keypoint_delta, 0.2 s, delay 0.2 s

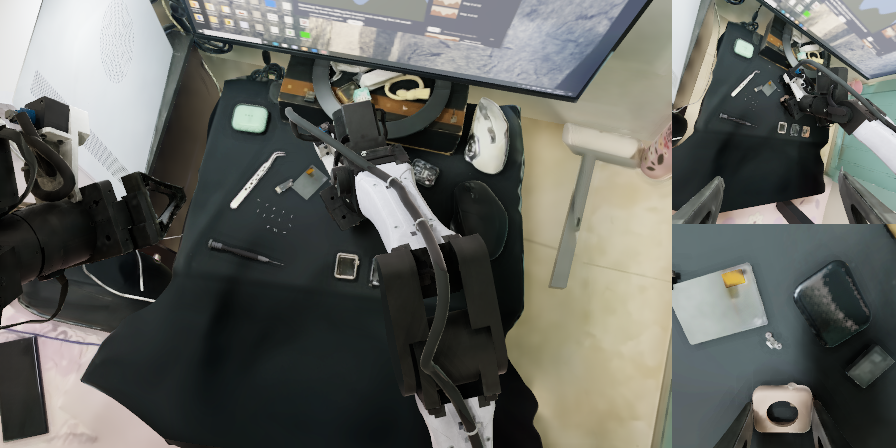R 27 934 308, -9 98 18, 84 -2 53, 38. L -191 601 194, 43 76 49, 85 -52 6, 83. Camera 949, 0 96 28, 100 0 0

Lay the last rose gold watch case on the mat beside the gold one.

R508465496485491526476493519 L519558526522468489566500459
